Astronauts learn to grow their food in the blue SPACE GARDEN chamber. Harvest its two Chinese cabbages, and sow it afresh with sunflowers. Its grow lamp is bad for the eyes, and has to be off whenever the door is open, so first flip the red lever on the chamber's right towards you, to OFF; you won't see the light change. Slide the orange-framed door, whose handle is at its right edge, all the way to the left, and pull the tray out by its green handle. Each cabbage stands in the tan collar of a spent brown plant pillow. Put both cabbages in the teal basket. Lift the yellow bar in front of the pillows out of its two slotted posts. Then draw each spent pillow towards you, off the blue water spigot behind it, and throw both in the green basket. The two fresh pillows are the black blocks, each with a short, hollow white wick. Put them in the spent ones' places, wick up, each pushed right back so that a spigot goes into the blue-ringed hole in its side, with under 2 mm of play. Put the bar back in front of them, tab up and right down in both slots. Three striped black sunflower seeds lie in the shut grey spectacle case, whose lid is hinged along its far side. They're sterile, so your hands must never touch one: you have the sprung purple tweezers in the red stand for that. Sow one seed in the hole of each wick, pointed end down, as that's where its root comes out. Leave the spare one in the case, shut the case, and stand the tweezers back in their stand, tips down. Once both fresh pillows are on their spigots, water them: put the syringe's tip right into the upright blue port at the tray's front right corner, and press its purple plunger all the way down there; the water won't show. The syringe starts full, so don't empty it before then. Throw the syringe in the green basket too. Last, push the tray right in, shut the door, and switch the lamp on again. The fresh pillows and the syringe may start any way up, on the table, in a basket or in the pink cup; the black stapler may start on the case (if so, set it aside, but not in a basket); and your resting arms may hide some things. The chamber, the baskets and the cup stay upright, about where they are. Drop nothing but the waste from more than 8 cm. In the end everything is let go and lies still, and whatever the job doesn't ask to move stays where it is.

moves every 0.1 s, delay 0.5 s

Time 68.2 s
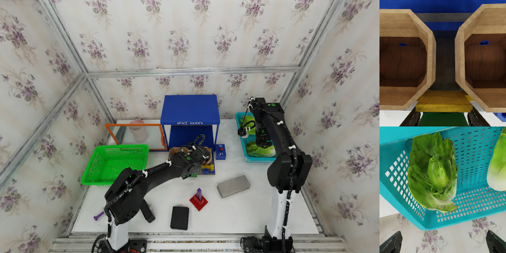C549 R584672376537592512516481597095 L489699354499588548600502498055

L498475493
L499475498503499497490
L499474499503500497490
L500476501504500497490
L501481502503500497490
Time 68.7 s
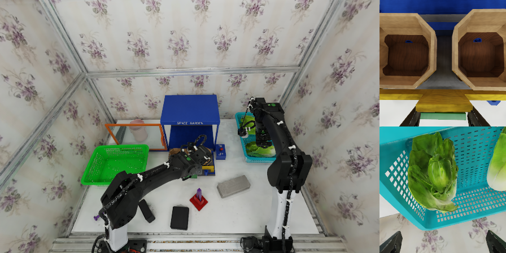C549 R584672376537592512516481597095 L489693349498588547600503498055

L501491502
hold
L499504500
L500504501
L500503501
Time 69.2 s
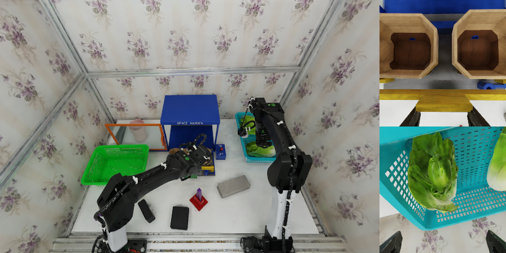C549 R584672376537592512516481597095 L489688348500588548600501498055

L500503501
L500503500
L500503500
L500503501
L500503501
L500503500
L500503500
L500503500
L500503501
L500503500
L500503500
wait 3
R493502488500495499500 L490498491
R485504476500491498500 L481495483
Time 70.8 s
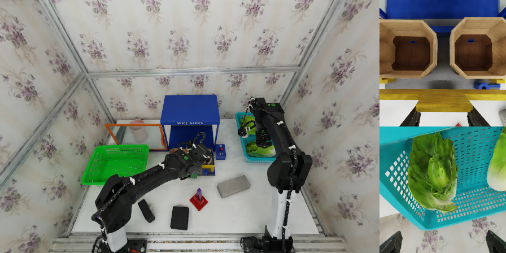C549 R584672376537592512516481597095 L489686348501588548600500498055

R486500480501492499500 L482494483
R483493485505490498500 L480487482
R483495486507489498500 L479487480503499497490
R481504475503486497500 L472493474
R485500485503489497500 L481492482
R485498489505489497500 L484499485502499498490
R485500486505489497500 L486507486503499497490
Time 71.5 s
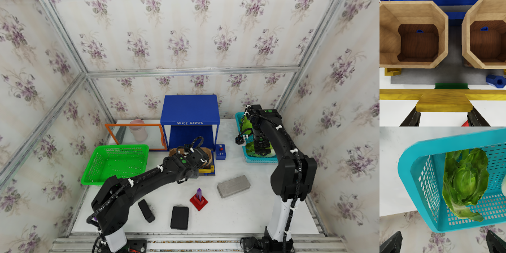C549 R579675367537593510510486598095 L485690344498589546600503498055

R481504475503487496500 L481514481
R485499484503489497500 L487506486503499497490
R485498486504489497500 L495503494504499496490
R483501483504489497500 L500504499504499495490
R480505474502487496500 L497511497504499496490
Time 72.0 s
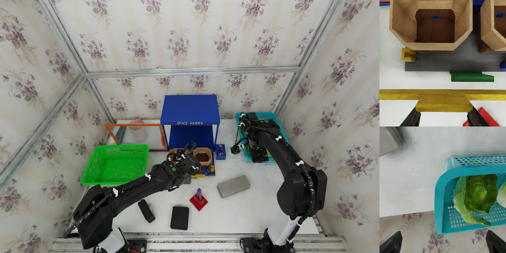C549 R571676357536592516496484599095 L476691337498589546600503498055

R484501482502490497500 L497507497503499497490
R484500484503490497500 L500503500503499497490
R482503482502489496500 L503500503504499496490
R478506474501487496500 L503504502503499497490
R483503482502491497500 L500504500502499498490
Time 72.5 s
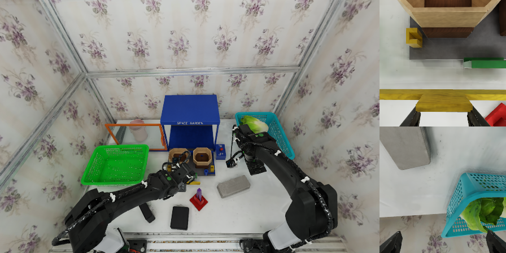C549 R563678345535591522480485597095 L471699331497589545600504498055

R484502483502492497500 L500504500
R482503481502492496500 L500506500
R477505474501489496500 L500508499
R484503481501492497500 L499507499
R485502481502493497500 L499504499
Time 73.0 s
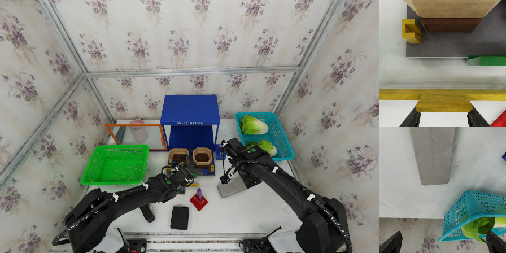C549 R553680334533590528462486591095 L470703331499589546600503498055

R482503479502492496500
R475506473501489495500
R483504481501493496500
R485504482501494496500 L498500499501499500521
R482505481501493496500 L499499499501500500521
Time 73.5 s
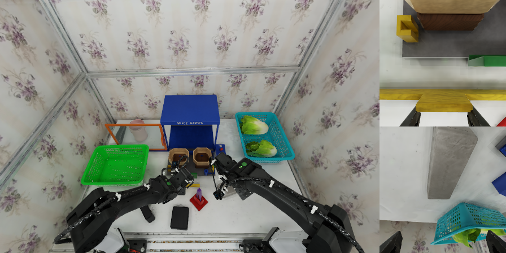C549 R543681325529589534448486584095 L470705331499588547600502498055

R475507475500489495500 L499499499500500500515
R483507482500493495500 L500498500
R482508484500493494500 L500487500
R478507483500492495500 L500477500
R470507478501489494500 L500466501
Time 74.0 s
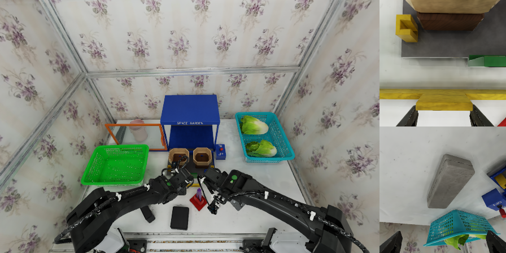C549 R533683316526589539436486575095 L470706331500588547600501499067

R476503486501492496500 L502468503
R475502487501493497500 L502471504500504500500
R472502487501492497500 L500476504498509502500
R465504481501488496500 L500475506498513503500
R473504486501491497500 L501478505498512501500
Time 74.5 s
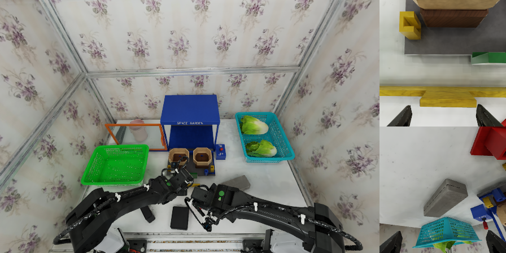C549 R523686306523588542424490564095 L470704330498588547600503499075

R474504488501491497500 L502482505497514501500
R470504487501490497500 L503487505496516501500
R461505483501488496500 L504488508496519501500
R470505487501490496500 L504489506497515500500
R471506488501490496500 L506489506497517500500
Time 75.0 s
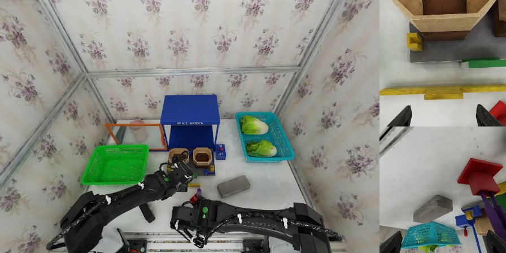C549 R511687298519588544414493551095 L471695332500588548600504493075

R470505488501488496500 L507489507497518500500
R461506484501485495500 L507489509496520500500
R470506488501488495500 L506491507497516499500
R471507489501488495500 L507493506496517500460
R469507488501487495500 L507495506496518500460
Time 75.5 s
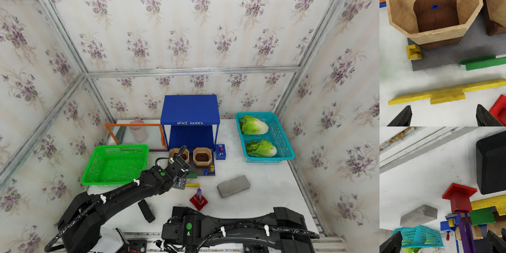C549 R500689291514587546408494539095 L470693335504589545597507478075

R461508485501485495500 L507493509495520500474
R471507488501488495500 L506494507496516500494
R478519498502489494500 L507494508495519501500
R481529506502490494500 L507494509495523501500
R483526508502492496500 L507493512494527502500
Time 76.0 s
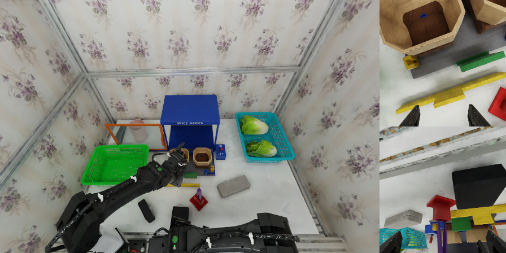C549 R488691285509588547403496526095 L470690337510591541592508462046

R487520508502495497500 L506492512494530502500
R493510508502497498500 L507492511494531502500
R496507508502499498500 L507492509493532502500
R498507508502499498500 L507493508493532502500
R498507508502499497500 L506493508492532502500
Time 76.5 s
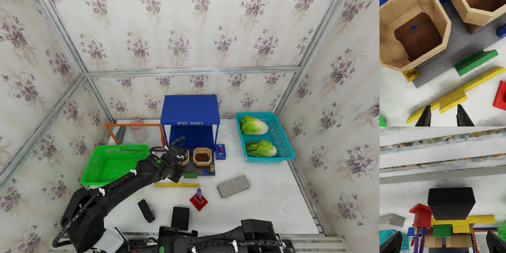C549 R478695280505588548401500511095 L471689341514592536583509445031

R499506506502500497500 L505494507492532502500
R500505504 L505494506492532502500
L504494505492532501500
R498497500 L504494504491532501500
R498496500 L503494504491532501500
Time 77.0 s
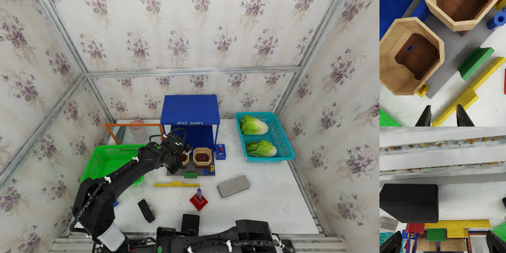C549 R475698281504588548400500508095 L472686348518595526561510421031

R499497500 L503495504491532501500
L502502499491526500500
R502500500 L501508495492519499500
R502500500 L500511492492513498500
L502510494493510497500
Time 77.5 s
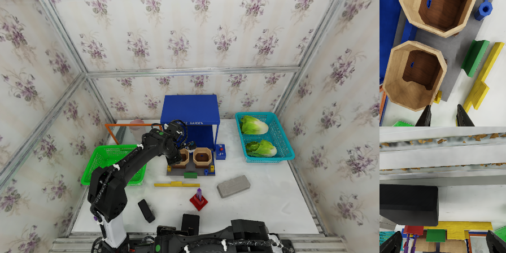C549 R475700282506587549400502508095 L473683354519597514530508405031

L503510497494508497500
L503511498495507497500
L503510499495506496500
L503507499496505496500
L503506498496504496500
